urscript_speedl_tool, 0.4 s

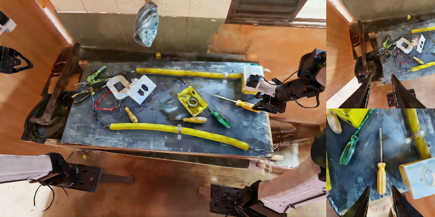R 309 573 269, -36 92 15, 40 0 92, 48. L -443 376 324, 15 89 43, 95 -1 -31, 44. Camera 638, -6 91 40, 100 6 0

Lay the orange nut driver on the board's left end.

speedl(in_tool([-0.023, 0.001, 0.063, -0.03, 0.01, 0.03]), a=5) # right
rq_move(127) # right
speedl(in_tool([0.000, 0.000, 0.000, 0.00, 0.00, 0.00]), a=5) # left
rq_move(132) # left
